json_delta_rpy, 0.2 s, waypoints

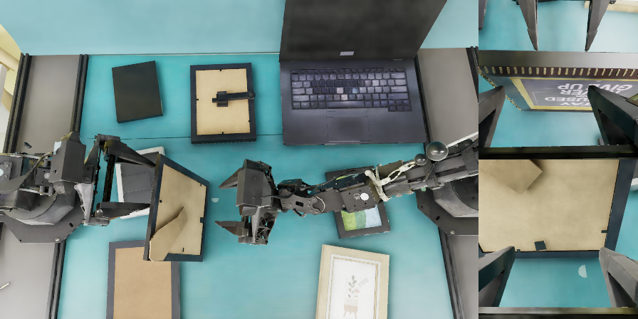R -39 68 126, 7 82 -56, 100 -9 0, 65. L -16 193 208, -4 -91 -41, -100 5 -1, 65. Camera -161 32 830, 29 0 -96, -2 -100 0

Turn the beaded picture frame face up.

{"right": {"position": {"x": -2.0, "y": -13.7, "z": 37.0}, "rotation": {"roll": 3.0, "pitch": -0.1, "yaw": -0.1}}, "left": {"position": {"x": 0.3, "y": -0.1, "z": -0.4}, "rotation": {"roll": 0.1, "pitch": 0.1, "yaw": -0.1}}}
